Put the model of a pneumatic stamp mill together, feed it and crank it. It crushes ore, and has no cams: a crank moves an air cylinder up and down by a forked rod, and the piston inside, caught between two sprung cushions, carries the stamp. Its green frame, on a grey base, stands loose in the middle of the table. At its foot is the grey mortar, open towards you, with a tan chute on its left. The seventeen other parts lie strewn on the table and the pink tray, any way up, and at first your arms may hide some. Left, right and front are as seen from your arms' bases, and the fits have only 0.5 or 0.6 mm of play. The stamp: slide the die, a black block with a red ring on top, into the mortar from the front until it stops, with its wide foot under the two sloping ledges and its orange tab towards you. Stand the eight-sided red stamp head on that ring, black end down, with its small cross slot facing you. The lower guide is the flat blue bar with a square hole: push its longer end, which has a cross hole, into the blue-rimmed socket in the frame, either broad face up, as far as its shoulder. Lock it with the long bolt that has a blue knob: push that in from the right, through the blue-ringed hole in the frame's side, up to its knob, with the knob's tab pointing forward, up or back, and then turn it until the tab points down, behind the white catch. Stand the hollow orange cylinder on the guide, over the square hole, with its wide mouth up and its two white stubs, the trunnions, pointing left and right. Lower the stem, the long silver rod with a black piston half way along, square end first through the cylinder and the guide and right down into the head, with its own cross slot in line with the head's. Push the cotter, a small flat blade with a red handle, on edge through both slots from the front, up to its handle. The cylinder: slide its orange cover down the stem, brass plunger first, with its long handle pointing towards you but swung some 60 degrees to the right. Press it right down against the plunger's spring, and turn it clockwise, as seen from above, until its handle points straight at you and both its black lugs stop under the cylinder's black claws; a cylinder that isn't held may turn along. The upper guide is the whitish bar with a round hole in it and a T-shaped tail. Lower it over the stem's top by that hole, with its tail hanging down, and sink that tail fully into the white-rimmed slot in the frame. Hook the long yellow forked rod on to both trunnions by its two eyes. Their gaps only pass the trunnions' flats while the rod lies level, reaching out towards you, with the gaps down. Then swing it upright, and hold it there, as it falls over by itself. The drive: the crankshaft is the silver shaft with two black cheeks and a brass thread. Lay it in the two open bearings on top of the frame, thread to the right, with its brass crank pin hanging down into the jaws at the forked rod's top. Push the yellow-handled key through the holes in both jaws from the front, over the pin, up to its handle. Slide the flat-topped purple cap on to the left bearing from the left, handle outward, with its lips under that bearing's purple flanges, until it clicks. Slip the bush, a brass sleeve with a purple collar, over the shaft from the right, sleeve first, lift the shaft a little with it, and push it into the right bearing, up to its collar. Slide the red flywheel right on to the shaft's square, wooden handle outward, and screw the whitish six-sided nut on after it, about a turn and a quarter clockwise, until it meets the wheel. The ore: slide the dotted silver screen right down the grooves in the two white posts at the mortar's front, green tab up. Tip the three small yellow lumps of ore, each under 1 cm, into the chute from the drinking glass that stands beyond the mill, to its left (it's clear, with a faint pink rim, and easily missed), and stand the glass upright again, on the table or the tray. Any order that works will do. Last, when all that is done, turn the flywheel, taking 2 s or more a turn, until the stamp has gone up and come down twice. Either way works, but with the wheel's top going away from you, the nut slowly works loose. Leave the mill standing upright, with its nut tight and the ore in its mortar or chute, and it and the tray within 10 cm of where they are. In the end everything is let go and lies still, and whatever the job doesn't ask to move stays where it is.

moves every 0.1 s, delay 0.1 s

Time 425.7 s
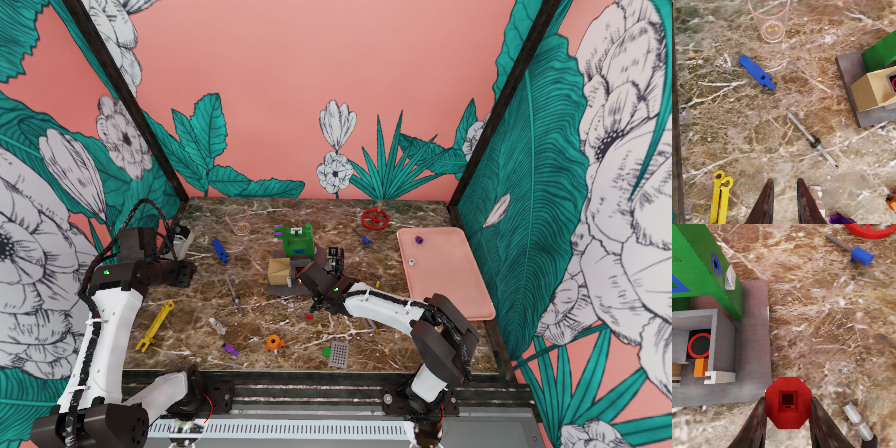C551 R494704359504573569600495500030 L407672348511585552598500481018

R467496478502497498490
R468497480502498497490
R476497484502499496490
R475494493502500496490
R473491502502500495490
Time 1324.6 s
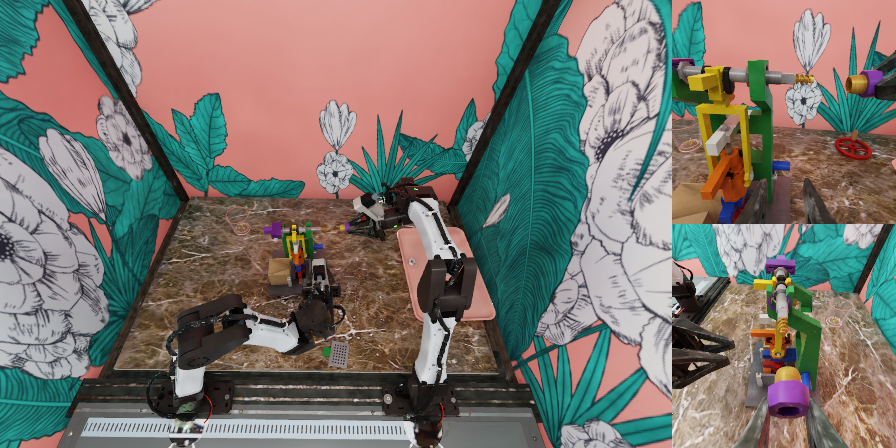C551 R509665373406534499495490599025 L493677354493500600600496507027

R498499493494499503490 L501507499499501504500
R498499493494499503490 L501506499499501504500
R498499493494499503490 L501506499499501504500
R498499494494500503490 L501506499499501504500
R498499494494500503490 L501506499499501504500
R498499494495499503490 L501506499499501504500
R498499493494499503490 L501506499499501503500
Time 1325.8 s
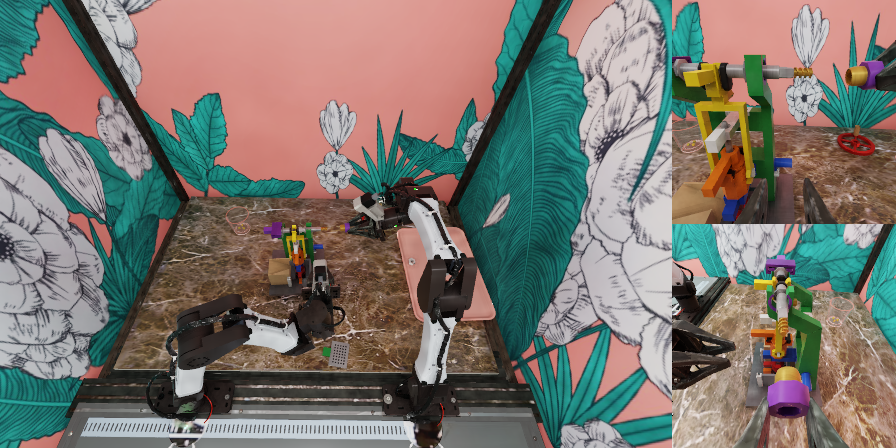C551 R509665373406534499495490599025 L493678354493501600600500507027

R498499494494500503490
R498499494494500503490
R498499494495499503490
R498499494495499503490
R498499493494499503490
R498499493494500503490
R498499493494499503490
R498499494494499503490
R498499493494499503490
R498499494494500503490
R498499494495500503490
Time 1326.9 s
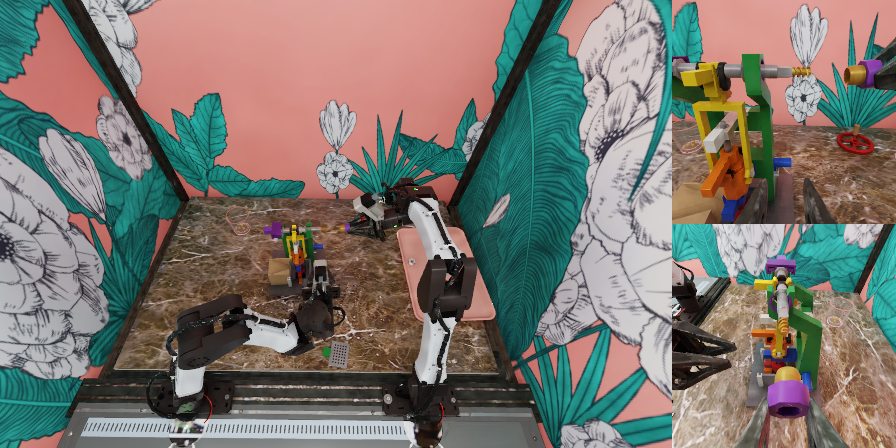C551 R509665373406534499495490599025 L494678354494501600600500506027

R498499494495499503490
R498499493494499503490
R498499493494499503490
R498499493494500503490
R495499494494499504490
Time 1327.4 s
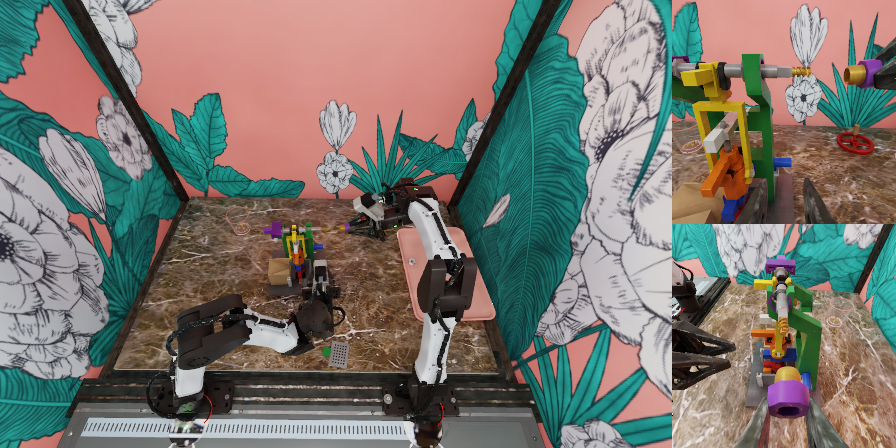C551 R509665373406534499495490599025 L494679354494501600600500506027

R492498494494499505490
R489498494494499506490
R487499494493500506490
R487498494493500506490
R488496495494500506490
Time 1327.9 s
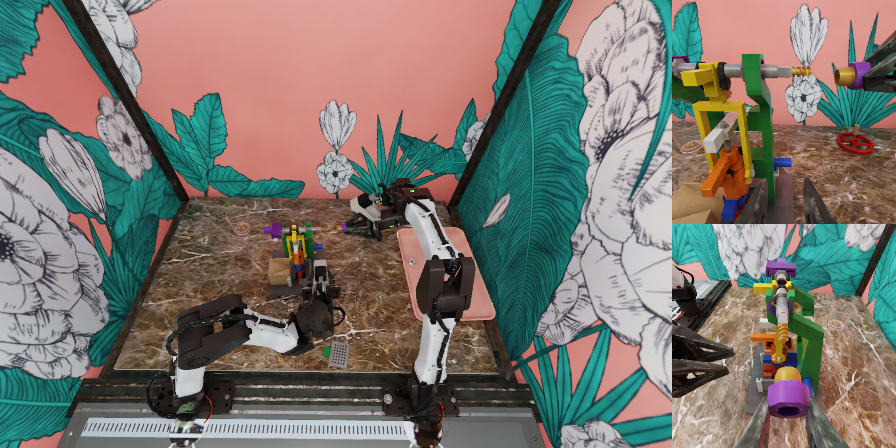C551 R506665373405533498495491599025 L494679354494501600600500506027

R491495495495500505490
R492496495495500505490
R492498494495500504490
R492498494495500504490
R492498494495499504490
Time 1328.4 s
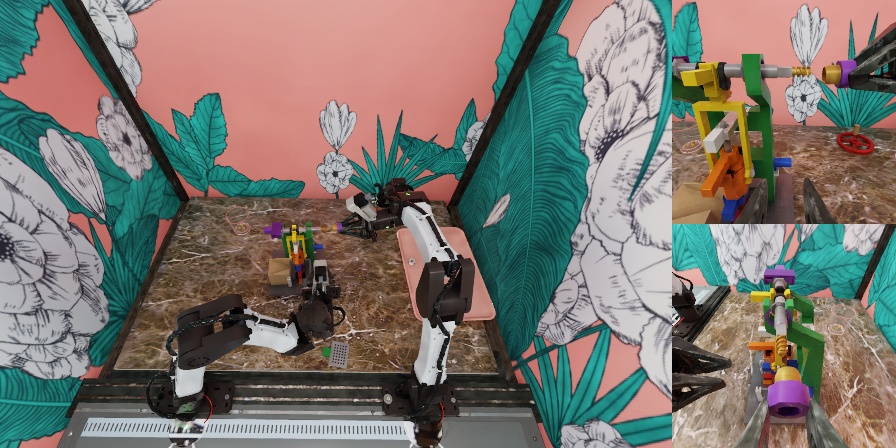C551 R503665373405531499496492600025 L494679354494501600600500506027

R492497494495499503490
R494498494495499503490
R496499494495499503490
R498499493495499503490
R499500493495499503490
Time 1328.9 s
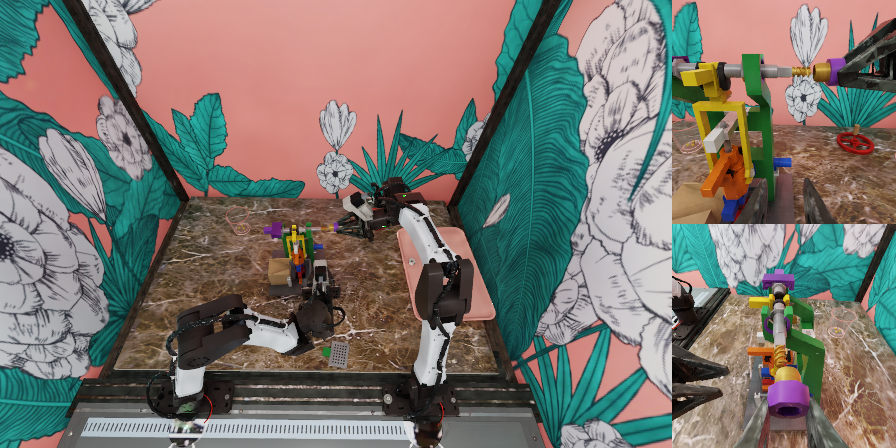C551 R501664373405530499496491600025 L494679354494501600600500506027

R499500493495499503490
R499500493495499503490
R499499492495499503490
R499499492495499502490
R499499492495499502490
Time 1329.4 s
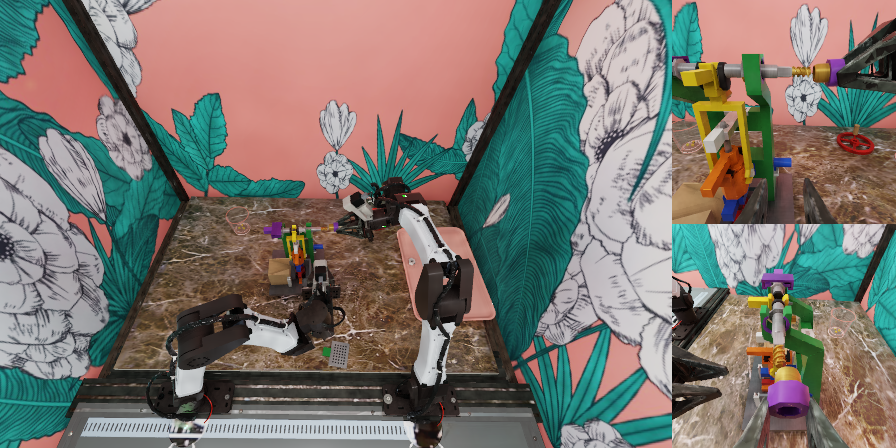C551 R501664373405530499496491600025 L494679354494501600600500506027

R499499492495499502490
R499499492495499502490
R499499492495499502490
R499499492495499502490
R499499492495499503490
R499499493495499502490
R499500495496499502490
R499500496497500501490
R500500497
R500500497
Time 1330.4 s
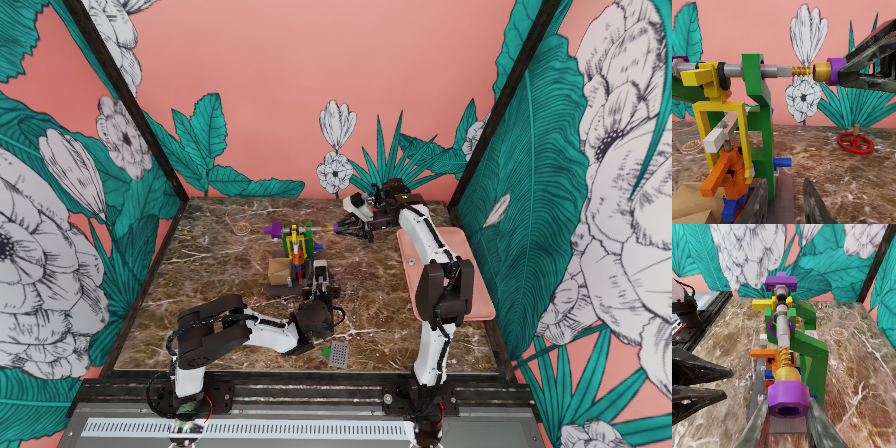C551 R501664372404529498496493600025 L494679354494501600600500506027

R500500498
hold
hold
hold
hold
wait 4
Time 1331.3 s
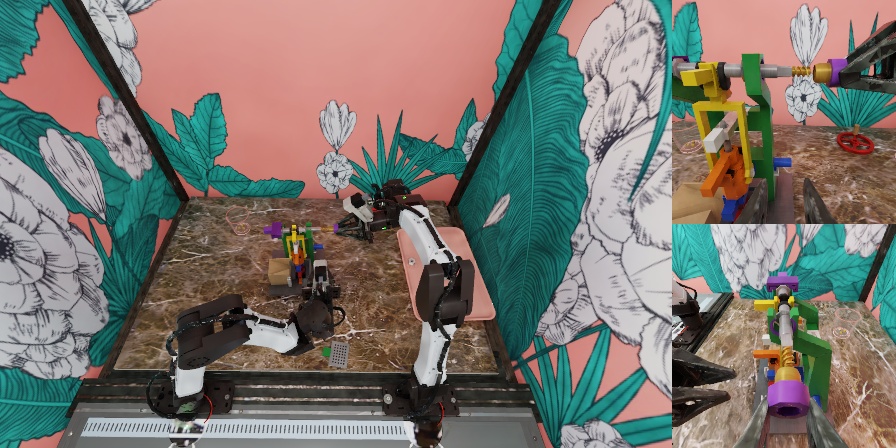C551 R501664371404528497496495600025 L494679354494501600600500506027

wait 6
R498500500
R497500500
R495500500
R493500501501499501490
R493500501
